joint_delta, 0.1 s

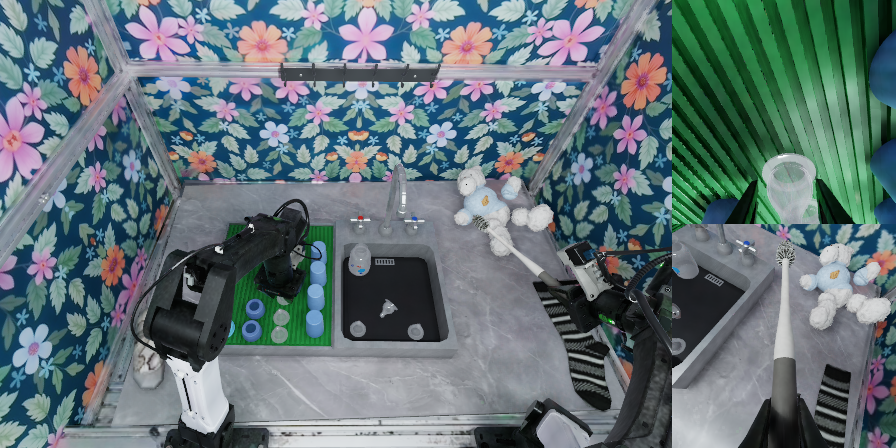R joints -41 51 54 -59 -41 -58, 231 -355 240, 72 22 -65, 44 -88 19, 19. L joints -20 105 74 -59 0 0, 308 199 65, -3 1 -100, -34 -94 0, 41. Camera -116 86 856, 63 -2 -77, -1 -100 1

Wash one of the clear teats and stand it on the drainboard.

R500500500500500500481 L499496501502500499501
